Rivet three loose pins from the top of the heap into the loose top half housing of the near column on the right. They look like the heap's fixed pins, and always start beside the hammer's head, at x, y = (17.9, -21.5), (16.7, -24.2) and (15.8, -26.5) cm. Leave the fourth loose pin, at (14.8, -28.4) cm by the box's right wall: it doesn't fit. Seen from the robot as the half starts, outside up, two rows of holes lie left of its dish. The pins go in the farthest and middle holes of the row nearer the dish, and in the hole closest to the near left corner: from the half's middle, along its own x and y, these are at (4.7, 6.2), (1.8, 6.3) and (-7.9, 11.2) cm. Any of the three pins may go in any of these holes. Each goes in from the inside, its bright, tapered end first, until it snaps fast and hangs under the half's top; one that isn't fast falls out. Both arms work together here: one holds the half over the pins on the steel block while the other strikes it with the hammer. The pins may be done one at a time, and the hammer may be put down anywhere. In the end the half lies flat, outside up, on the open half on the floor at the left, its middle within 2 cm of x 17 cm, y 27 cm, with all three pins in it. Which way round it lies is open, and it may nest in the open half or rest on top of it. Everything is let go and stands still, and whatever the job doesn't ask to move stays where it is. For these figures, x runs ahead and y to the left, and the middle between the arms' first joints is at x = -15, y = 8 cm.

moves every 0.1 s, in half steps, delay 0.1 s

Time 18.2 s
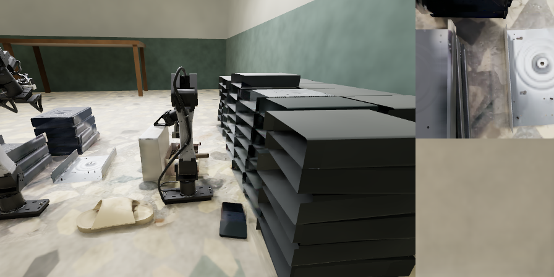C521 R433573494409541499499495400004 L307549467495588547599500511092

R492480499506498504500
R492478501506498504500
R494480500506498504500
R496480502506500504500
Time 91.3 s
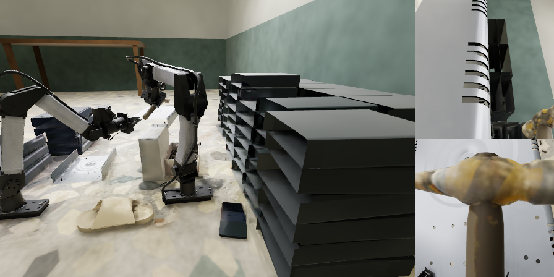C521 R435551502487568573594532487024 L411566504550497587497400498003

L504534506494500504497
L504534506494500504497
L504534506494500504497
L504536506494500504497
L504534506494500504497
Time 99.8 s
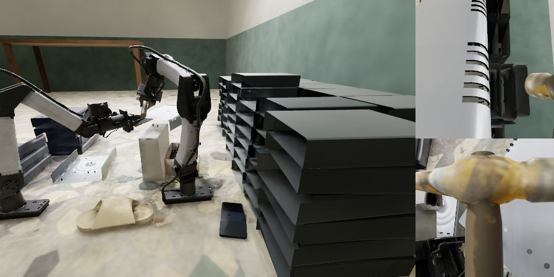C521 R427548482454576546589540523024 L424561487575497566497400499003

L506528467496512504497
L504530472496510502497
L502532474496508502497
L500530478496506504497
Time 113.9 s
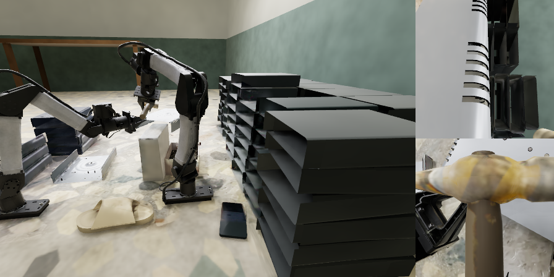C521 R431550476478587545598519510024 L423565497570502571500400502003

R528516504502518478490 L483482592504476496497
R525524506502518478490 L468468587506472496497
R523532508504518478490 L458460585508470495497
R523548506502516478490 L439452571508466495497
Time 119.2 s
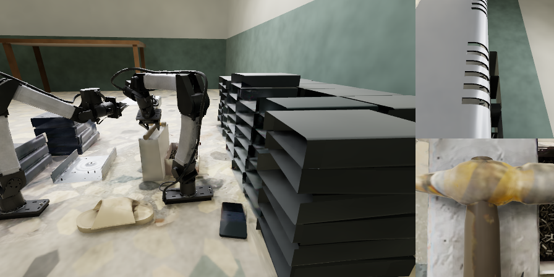C521 R438573475506588547600496496045 L394550511536500593499400500003

R484448503503500514500
R479430510508504521500
R473420516513510539500
R467418520518516553500
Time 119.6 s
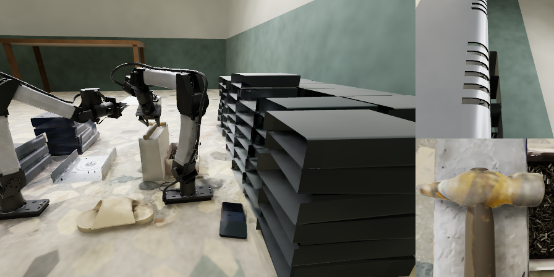C521 R436566476503587550600500495046 L394550511536500593499400500003

R464412527526524574500
R462398527529528590500
R464408527529528594500
R464436527523526591500
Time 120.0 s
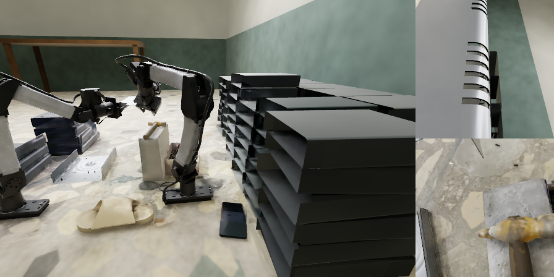C521 R430549486476566571587548485046 L394550511536500593499400500003

R458466531518524585500
R456482533518522581500
R464492531516520579500
R474496526516520577500
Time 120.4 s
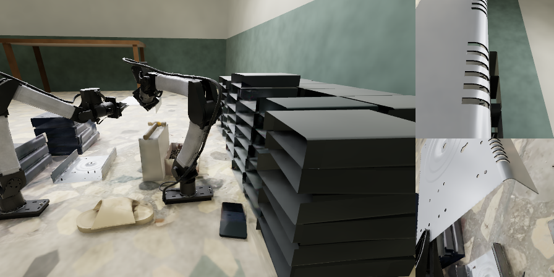C521 R422546494463539585555582487046 L394550511536500593499400500003

R484498523515518573500
R490500521515516569500
R490508523512512559500
R490512525510508551500
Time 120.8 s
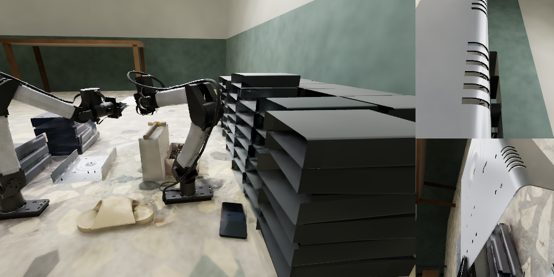C521 R420546499463515592524597494046 L394550511536500593499400500003

R488524529507506544500
R488534531505506538500
R492526521502502524500
R495514508499498512500
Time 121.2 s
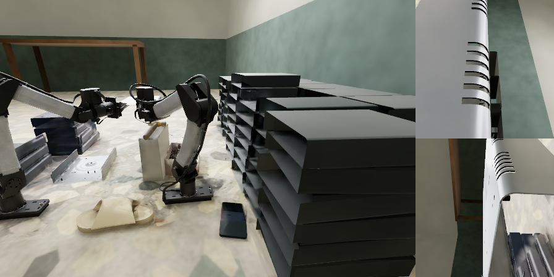C521 R419550504467503594505600499046 L394550511536500593499400500003

R496498500499496508500
R494490498501494508500
R494490498500494506500
R492490499500494506500
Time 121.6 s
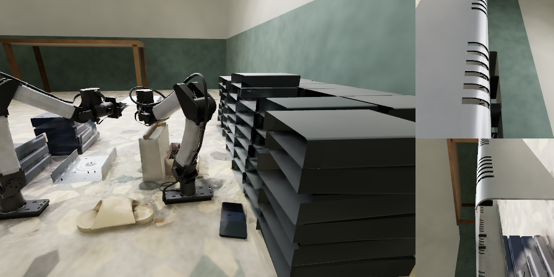C521 R419551504468503595503600498046 L394550511536500593499400500003

R492490499502494504500
R492490497502494504500
R494492498502494502500
R494494498
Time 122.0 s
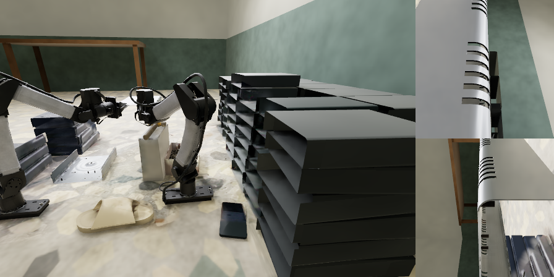C521 R419551504467503594501600498046 L394550511536500593499400500003

R496494498
R498494498
R500494498
R500494500
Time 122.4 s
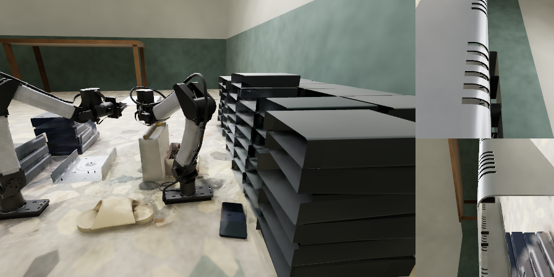C521 R419551504466503594501600498046 L394550511536500593499400500003

R500496500
R502494500
R502496500
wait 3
R497496510500500500505
R494496521500500500505
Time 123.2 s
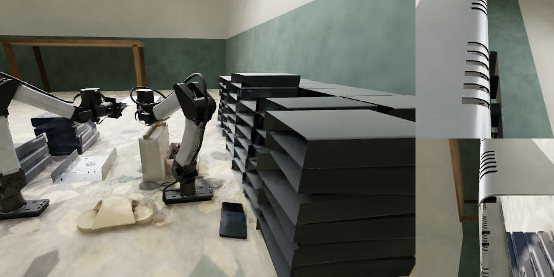C521 R419550504466502594501600498048 L394550511536500593499400500003

R488494529
R482496533
R480498532
R482498529
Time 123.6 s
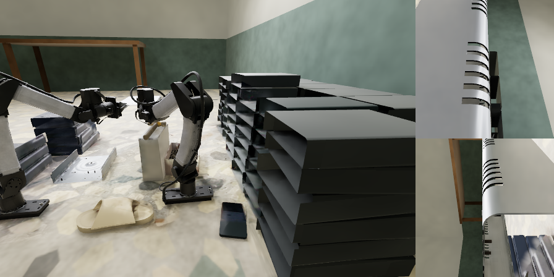C521 R418550509466502594501600498050 L394550511536500593499400500003

R484498521
R485498519
R485498519
R487498519
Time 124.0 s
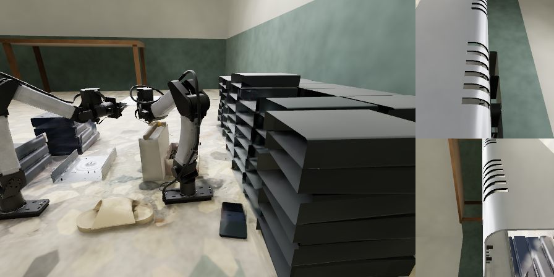C521 R417550511466502594501600498050 L394550511536500593499400500003

R487500519
R488500521
R487500517
R489500513
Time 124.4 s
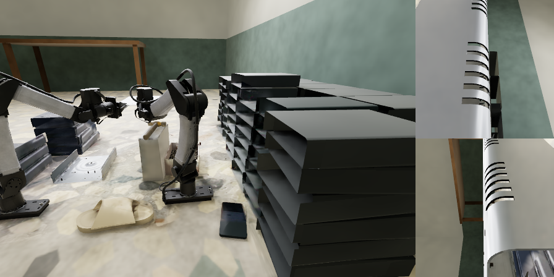C521 R416550513466502594501600498050 L394550511536500593499400500003

R491500509
R493500509
R492500507
R492500507
R494500504
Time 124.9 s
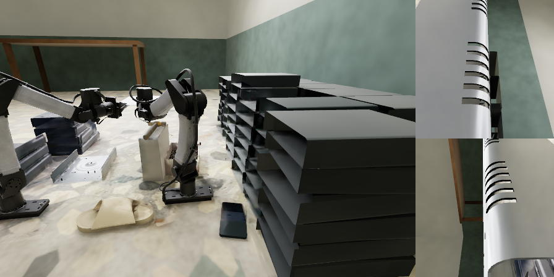C521 R415550514466502594501600498050 L394550511536500593499400500003

R496500502
hold
hold
R498500500500500500460
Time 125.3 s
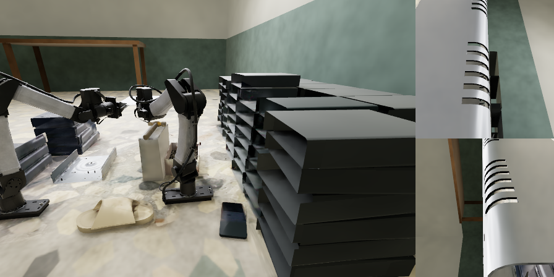C521 R415550514466502594501600498050 L394550511536500593499400500003

R498500500500500500460
R500500500500500500471
R500500500500500500489
hold
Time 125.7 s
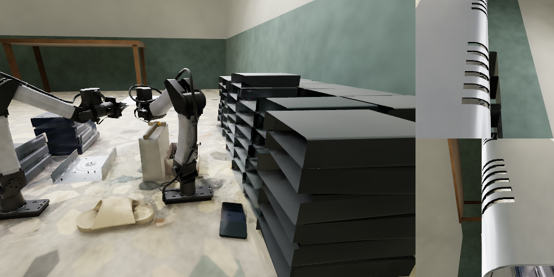C521 R415550515466502594501600498003 L394550511536500593498400500003

hold
hold
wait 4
L500500500502500502529
L500500500502500502529
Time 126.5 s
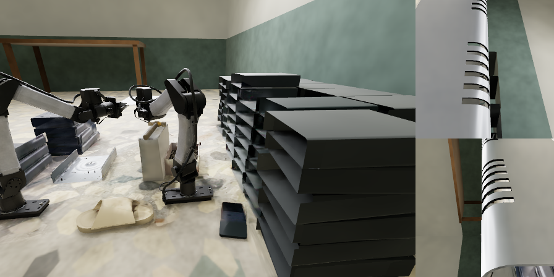C521 R415550515466503594501600497003 L394549511536499593498400499013

R500496500 L500504500500500500519
R502486498 L502510500
R502486498 L502510500
R502486498 L502510500
R502486498 L499508492
R502488498 L497508486
R502488498 L488508469
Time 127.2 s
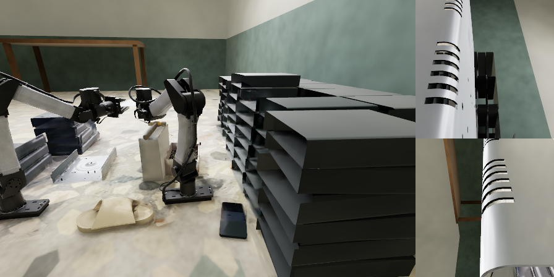C521 R415551515466504594502600496003 L394548511535497594499400498032

R502490498 L480510453
R504494498 L467516436
R506496500 L462516425
R506496500 L446518424
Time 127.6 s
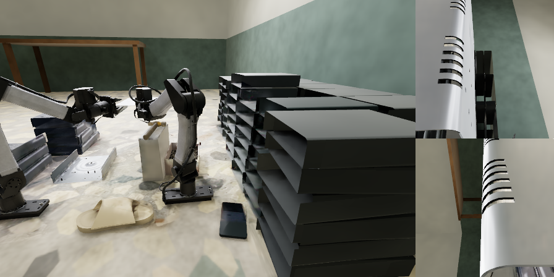C521 R414551514464504593502600497003 L389546503536496593497400496032

R506494500 L435528429494496502500
R506494500 L414544454488492507500
R504494498 L396550476486488507500
R494490494 L368542500486482507500
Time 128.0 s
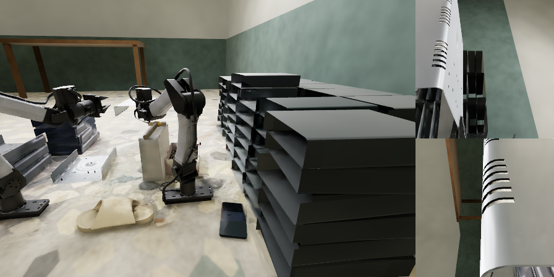C521 R414551515465504594503600497003 L376542493532493594496400494032

R483488489 L358538509486480507500
R460484479 L352534511486478505500
R431480467 L350534509486478505500
R402478453502496504498 L351536497484478503500
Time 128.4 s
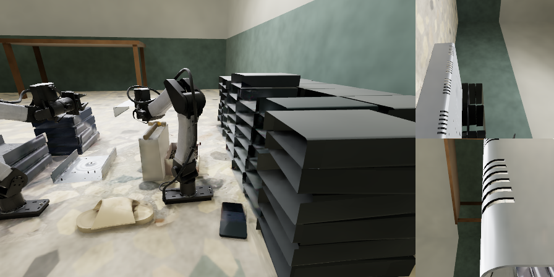C521 R408551510465504594503600497003 L343539495512494599499400494032

R386482446502496504498 L357536487484478503500
R383498435502498502498 L366534472486480501500
R384510426502500502498 L369534464486480499500
R391514416500500502498 L380538451484480497500
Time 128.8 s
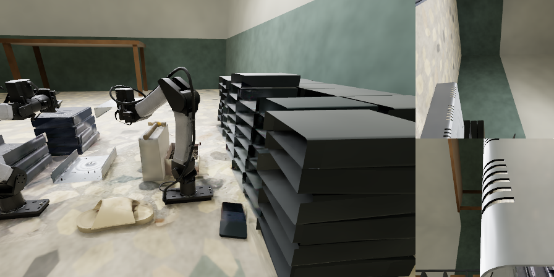C521 R391550499460503592503600498003 L319536490495494600501400494032

R397516409 L388540444484480495500
R406518401500502502498 L435538465488492495500
R412520394 L477542490488502495500
R426532401500504500498 L503550508485508493500
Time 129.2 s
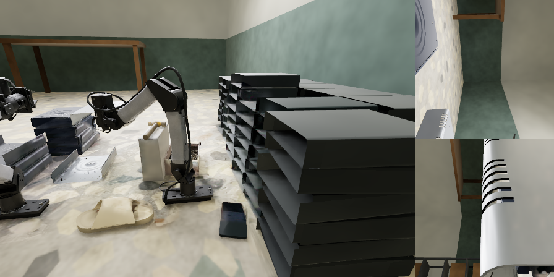C521 R374553481456502590502600499003 L305534482485495599502400495032

R435542409 L503552510485506493500
R449556432500506498498 L499550510487502493500
R456566449500506496498 L495550508487500493500
R461578467500506494498 L495546508487500493500
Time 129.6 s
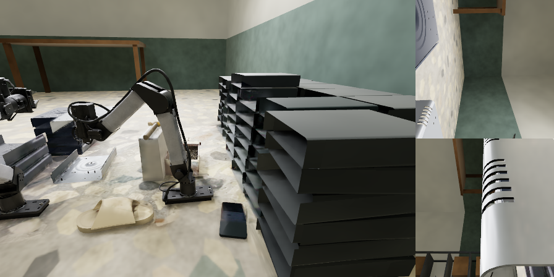C521 R365560467456500590500600500003 L306537482487497599501400497032

R464584475500504494498 L494532506492500495500
R468586474 L498518504
R468588472500500494498 L500508502
R472594468499498492498
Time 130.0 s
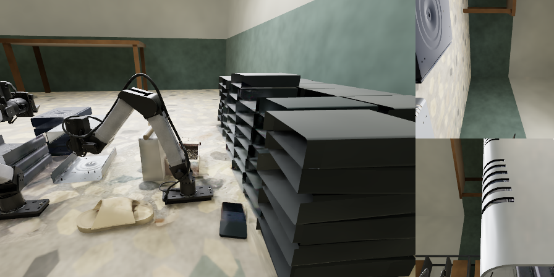C521 R361570464459499591498600500003 L305541483487501599499400501032

R476600468499498490498
R480602467499498490498
R484604469499498490498
R490608469501498490498
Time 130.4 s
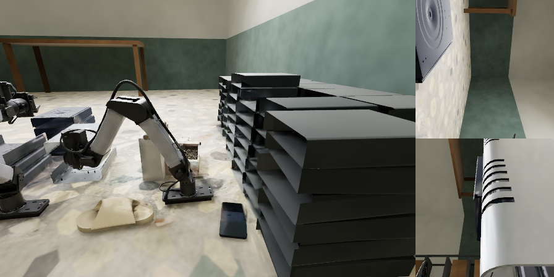C521 R358582460459499591498600500003 L305541483487501599498400501032

R496610468501498490498
R498588476501498486498
R499564484501496484498
R499542490501496488498
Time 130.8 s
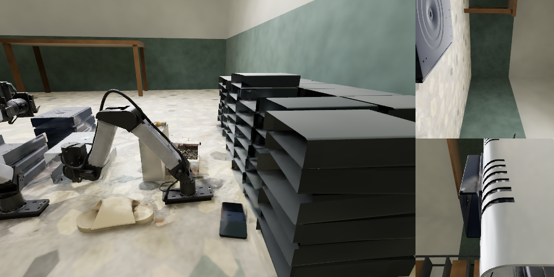C521 R358591457459499591497600500003 L305541483487502599498400501032

R499536490501496488498
R499538490501496488498
R499538490501496488498
R499536492499496488498
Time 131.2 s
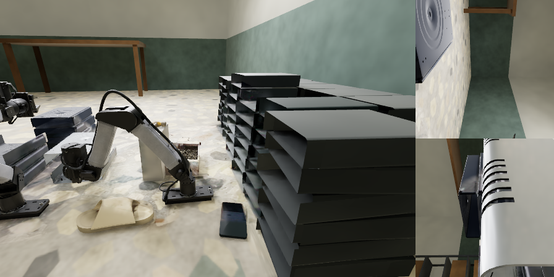C521 R358592457459499591498600500003 L305541483487501599499400501032

R499528492499496490498
R500516496
R500506498
hold
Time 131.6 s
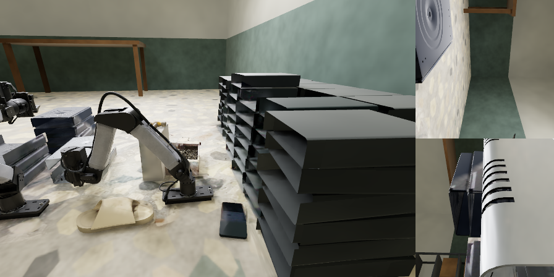C521 R358595456459501591503600500003 L305541483487501599499400501032

hold
hold
hold
R494504496
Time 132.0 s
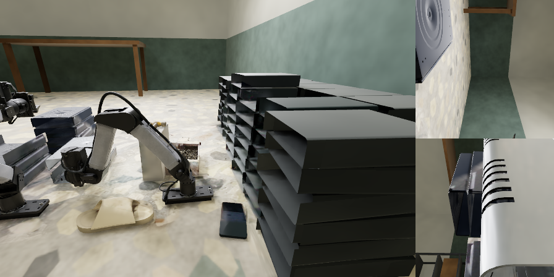C521 R358596456458501591502600500003 L305541483487501599499400501032

R488508495
R486516495
R484520495
R482520497
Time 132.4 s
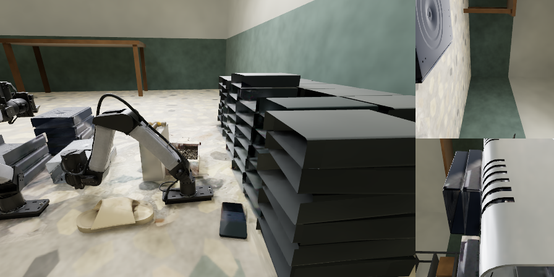C521 R358601456458503591506600500003 L305541483487501599499400501032

R482518497501500508498
R484518499501500510498
R486522499501500508498
R486510501
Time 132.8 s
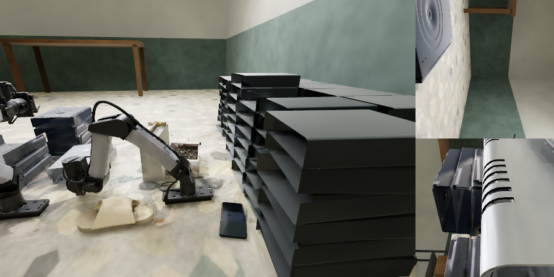C521 R358607455457502590505600500003 L305541483487501599499400501032

R486506501
R486502501501502508498
R486498501501502508498
R488500501500502506498
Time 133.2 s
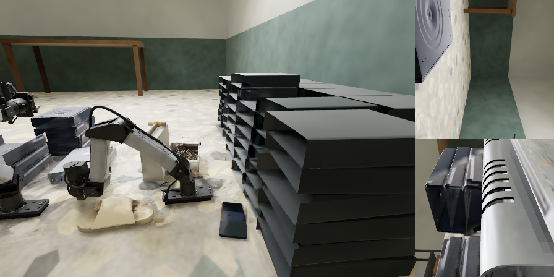C521 R357611455457502590504600500003 L305541483487501599499400501032

R490502501
R490502501
R492504501
R492508501
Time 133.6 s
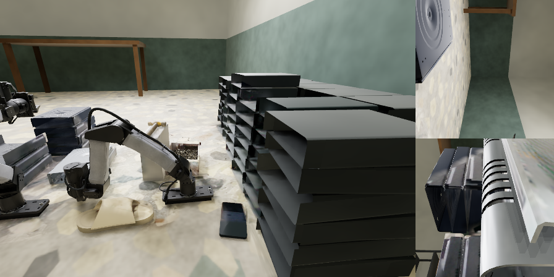C521 R357611455457501590503600500003 L305541483487501599499400501032

R494512500
R494516500
R494514500
R494512500
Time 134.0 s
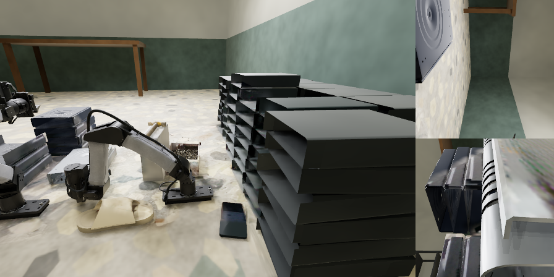C521 R357612455457501590500600499003 L305541483487501599499400501032

R496510500
R496510500
R496510500
R498508500
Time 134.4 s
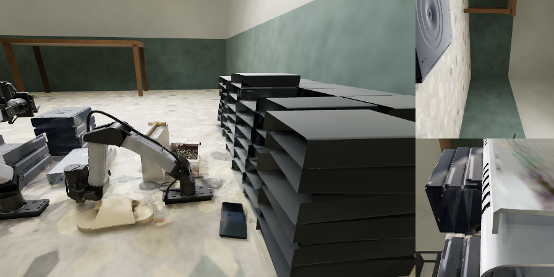C521 R356613455458500591500600499003 L305541483487501599499400501032

R500508502
R502506500
R502506500
R502506500
R500506500
R500506500
R502506500
